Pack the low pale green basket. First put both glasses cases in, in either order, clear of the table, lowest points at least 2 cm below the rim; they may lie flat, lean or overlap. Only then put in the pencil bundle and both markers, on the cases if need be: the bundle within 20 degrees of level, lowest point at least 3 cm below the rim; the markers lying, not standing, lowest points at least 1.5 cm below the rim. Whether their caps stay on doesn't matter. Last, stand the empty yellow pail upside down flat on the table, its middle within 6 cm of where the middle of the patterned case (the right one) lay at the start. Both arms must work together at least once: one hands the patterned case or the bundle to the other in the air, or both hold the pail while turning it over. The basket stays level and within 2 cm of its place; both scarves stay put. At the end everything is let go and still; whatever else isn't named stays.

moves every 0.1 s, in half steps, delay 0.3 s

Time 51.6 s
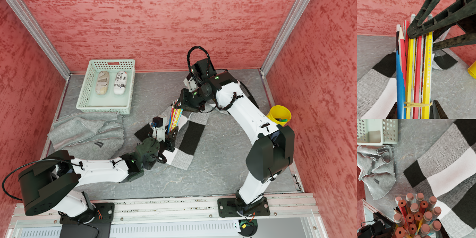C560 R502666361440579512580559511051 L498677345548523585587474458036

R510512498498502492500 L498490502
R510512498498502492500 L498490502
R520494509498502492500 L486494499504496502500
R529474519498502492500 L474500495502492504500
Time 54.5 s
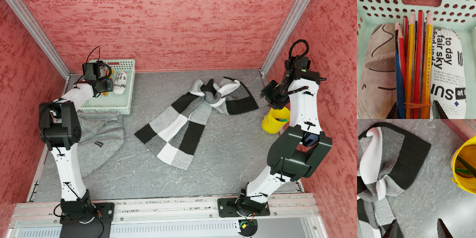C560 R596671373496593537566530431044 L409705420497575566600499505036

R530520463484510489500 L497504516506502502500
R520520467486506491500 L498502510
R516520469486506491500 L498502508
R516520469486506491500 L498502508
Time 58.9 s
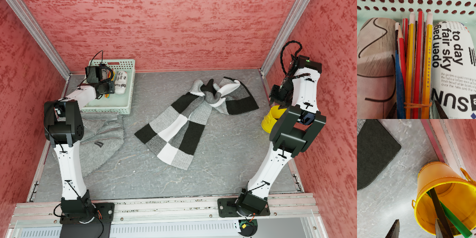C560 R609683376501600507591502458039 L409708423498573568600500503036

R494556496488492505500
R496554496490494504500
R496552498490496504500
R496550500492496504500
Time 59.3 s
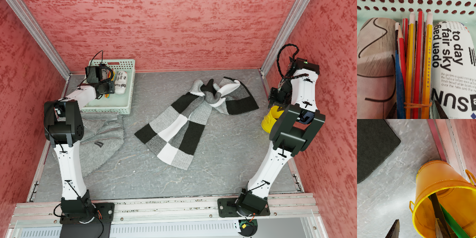C560 R609687374500600503593502464039 L409708423498573568600500503036

R496544500492496504500
R494540500492496504500
R494534500492496504500
R494532498492496504500
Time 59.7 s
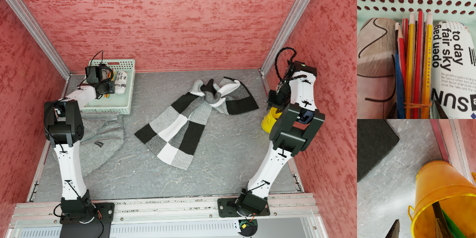C560 R609690374499600503593501464039 L409708423498573568600500503036

R494532496490498504500
R494532496490498504495
R494530496490498504495
R494532496490498504490
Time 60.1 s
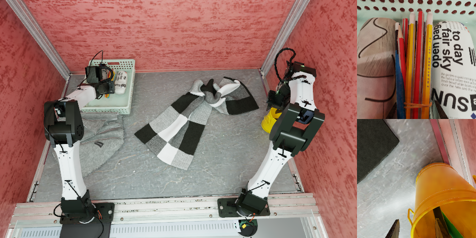C560 R609691375500600503593501464039 L409708423498573568600500503036

R494530496490498504490
R494530496490498504490
R494530496490498504490
R494530496490498504490
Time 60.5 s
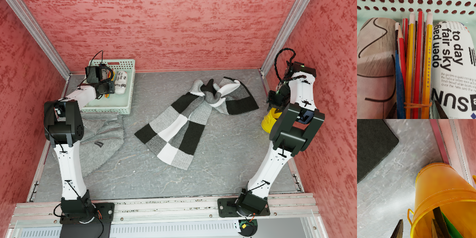C560 R609691375500600503593501464028 L409708423498573568600500503036

R494530494490498506491
R496528494492498504493
R496516496494498504494
R496508496498498502495
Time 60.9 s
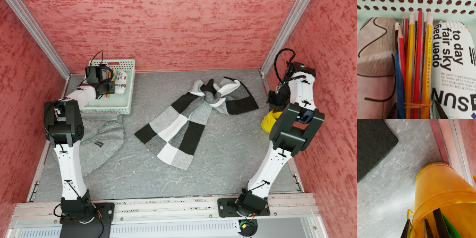C560 R609692375500600502593501464014 L409709423498573568600500503036

R496508498498498502495
R494510502500498504495
R492510504
R492510502
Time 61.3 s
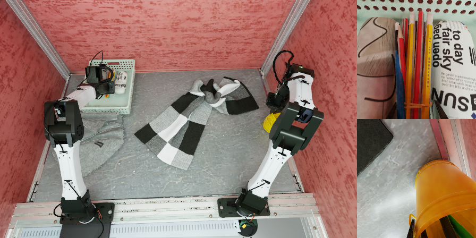C560 R610694374501600499593499464005 L409709423498573568600500503036

R492510504500498506505
R492510504
R492510504
R492510504
R492510504
R492510504
R492510504
R492510504
R492510504 L500500500500500500516
R490510504 L500500500500500500516
R490510504 L502500500500500500511
R492510504 L504502498
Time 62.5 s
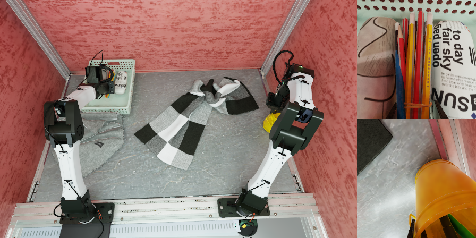C560 R610694374501600499593499464005 L409709423498573568600500503038

R492510504 L504504498
R492510504 L504502498
R490480506 L504482490
R488452507502498504500 L505460482
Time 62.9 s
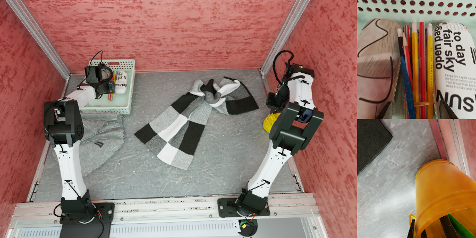C560 R610694374501600499593499464005 L408708423497573569600500504051

R453424510504500504500 L505438472
R418406502504502500500 L506416464
R362416493500504502500 L506396460
R326422486500508500500 L506388458
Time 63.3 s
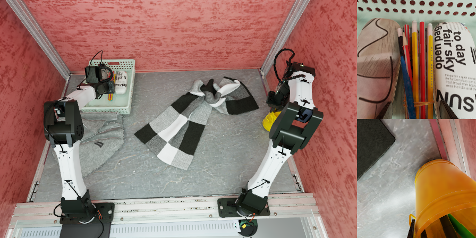C560 R610691375500600500594500465005 L408708423497573568600500504051

R317420471504512498500 L508398448
R322426455504518498500 L509412438494502500500
R333436438504522498500 L512426426490502500500
R341444432502526496500 L514430419488502499500
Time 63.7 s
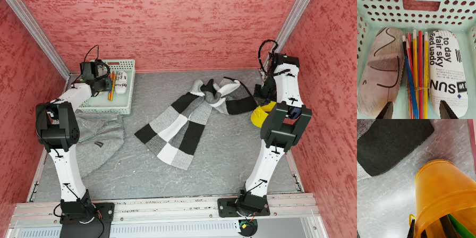C560 R588684377499600499595500468005 L408696419497572569600500504051

R345452425502526496500 L516438409486504499500
R348456423504526496500 L519440405486504499500
R352464417506526496500 L521446401486504499500
R356466415506528496500 L523450397486506499500
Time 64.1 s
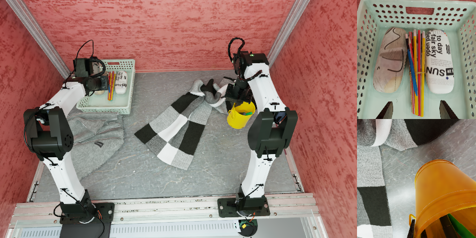C560 R558678370499600499594500465005 L409686410497574567600500504051

R358472415506528498500 L521456395486506499496
R360478417506530498500 L523460395484506499500
R362486415506530500500 L525464395484506499500
R362492419506530500500 L525468393484508499500
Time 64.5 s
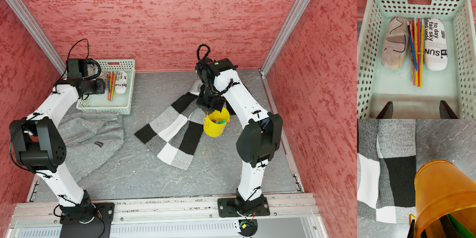C560 R529676358500600499592500462005 L409679397497577564600500504051

R360502419506530502500 L525474389484508499500
R360514421504528502500 L525478387484508499500
R366520412502528502500 L525480387484508499500
R370520408502526502500 L525484387484508499500
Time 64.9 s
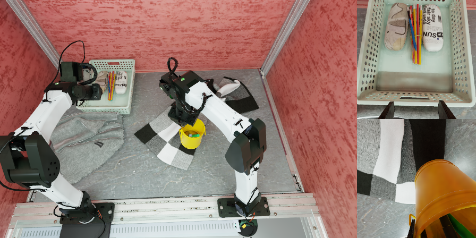C560 R504675344499600500590501456005 L411673384498580560600500503048

R387516402502526504500 L523488387484508499495
R399514403500524504500 L521494387482508499495
R422518412500522502500 L522498385482508499500
R436524423500520502500 L520502385482508499500
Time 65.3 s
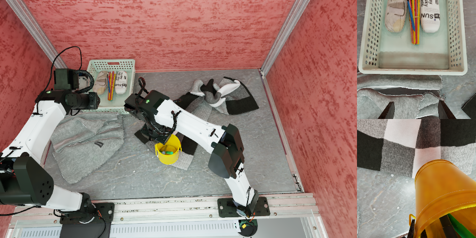C560 R481680328499600500587501451005 L412670369499583556600501502047

R461538446498518498500 L519504391482506499500
R476548467498516496500 L517506399484506499500
R491548486498512494500 L516508415484506499500
R502548494498510492500 L514510425486506499500
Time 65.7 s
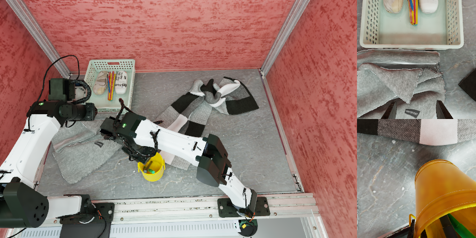C560 R467685313498600500584502446005 L414669355499585552600501500043

R504528498500506494500 L513508445488506499500
R504512500 L512506461490506500500
L511504471492506500500
R506500500 L511502475492504500500
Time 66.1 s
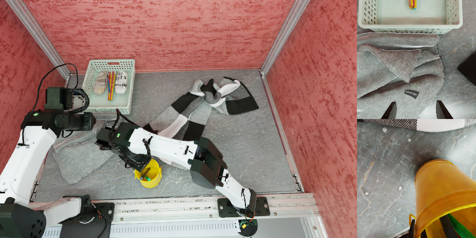C560 R465693309500600498582499443005 L414669345500587549600501499043

R508500500 L511502477494504500500
R508500500 L511502477494504500500
R508500500 L509500478494504500500
R508500500 L509502478494504500500
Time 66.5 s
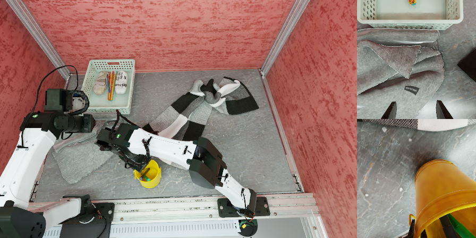C560 R464694310500600499582500442005 L415670344500588547600501499043

R508500500 L509500478494504500500
R508500500 L509500478494504500500
R508500500 L509500478494504500500
R508500500 L509500478494504500500
R508500500 L509500478494504500500
R506500500 L509500480
R504500500 L507498486
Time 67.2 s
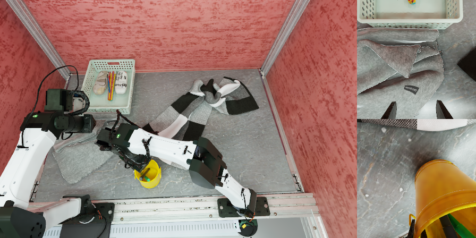C560 R464694310500600499581499442005 L415670343500588547600501499043

L502498492
hold
hold
hold
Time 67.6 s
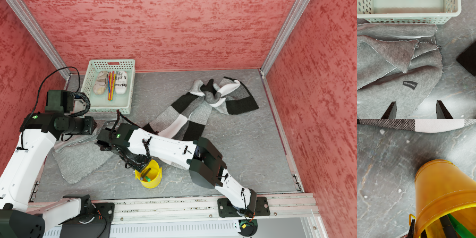C560 R465694310501600499581499441005 L416670341500589545600501497043

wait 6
R500500500500500502522
R500500500500500502522
R500500500500500502513
hold
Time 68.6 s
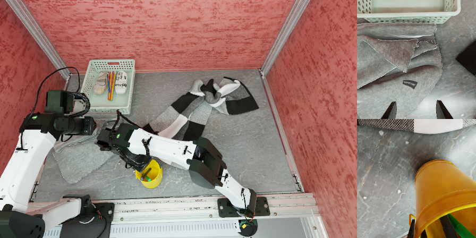C560 R465694310501600499581498441009 L416670341501589545600501497043

hold
R496498500
R492468502502500508500
R490440504503500512500
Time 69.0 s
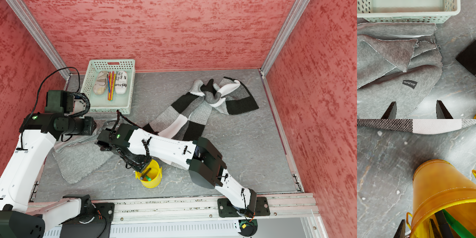C560 R466694310502600499581497441026 L416670341501589545600501497043

R495408512505498518500 L522500491498504500500
R505384518507494524500 L543500482496508500500
R540382550506480532509 L561500471494510500500
R568382585508468538509 L562502463492508502500
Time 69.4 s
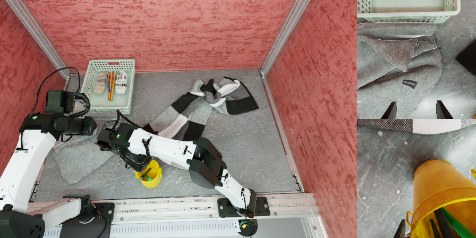C560 R465692310501600499581499441026 L416670341501589545600501497043

R599398611514456543514 L556504459492506502500
R603414617520446547510 L550506454492504504500
R600436595532436546514 L548506452492504506500
R592442580540428546509 L546506452492504506500
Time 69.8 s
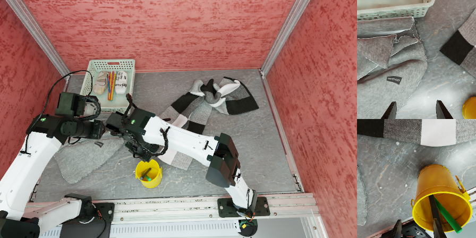C560 R476676321486599502584513448039 L429670336508590542599499485043

R587448566552428543512 L544506452494504508500
R583448562560428541508 L540508452494504508500
R582456550568432533512 L540508450494504508500
R578460546575434528508 L536510450494504508500
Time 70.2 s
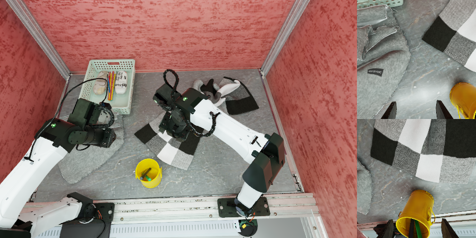C560 R497671333472596507590528467054 L438670329510592538597499477043

R572466535579438520511 L536510450496504508500
R569468531583440514508 L534510450496506510500
R563472525584444506511 L532510449498506510500
R557474523586446502507 L532512449500506508500
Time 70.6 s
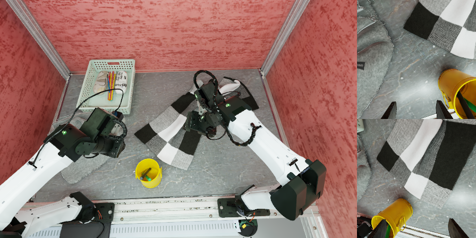C560 R519669339457587524590543503071 L449671319513594533594499466043

R547478520582450496509 L530514449500506508495
R541480518580454492506 L530514449500504508495
R529478517575460490507 L528512449500504508500
R523476517569464487500 L528514449502504510500
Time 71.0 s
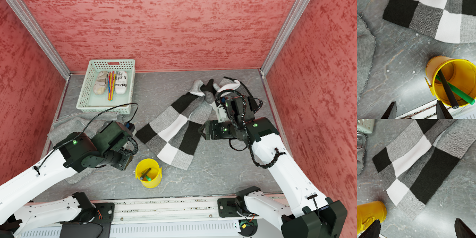C560 R532671339453579539588538529082 L456673310514594530591500458042

R515474517563468489505 L522518451502504510500
R511474517555474489500 L520520455502504510500
R507474516548478492500 L512518467504500510500
R503472516542480492500 L507514476504498510500
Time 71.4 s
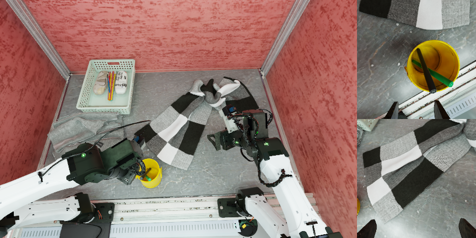C560 R541674338453571553585521549091 L463674300516595527586500449039

R497468518534484498500 L498512492506494508500
R491466516528486499500 L494508504506494508500
R489466516524488503500 L492506510506492508500
R489468514520490505500 L492504510506494506500
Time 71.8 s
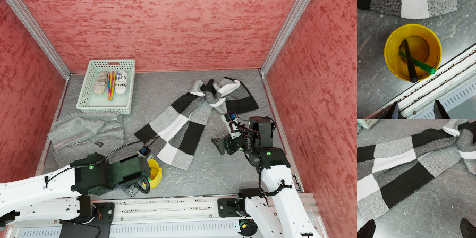C560 R544676338453566559582507557093 L467676292516595525583500444039

R489468514518492505500 L492504510506494506500
R489468514518492505500 L492504510506496508500
R489468514518492505500 L494504510506496508500
R489468514518492505500 L494504510506496506500
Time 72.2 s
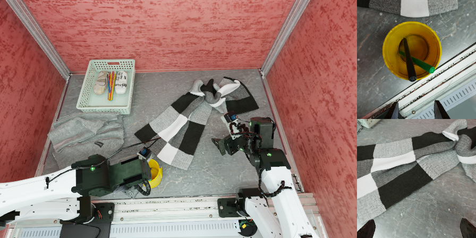C560 R544675338453564560581504559093 L467676292516596525583500445039

R489470514518492505500 L494504510506496506500
R489468514518494505500 L494504510506496506500
R489468514518494507500 L494504510506496506500
R489470514516494507500 L494504510506496506500
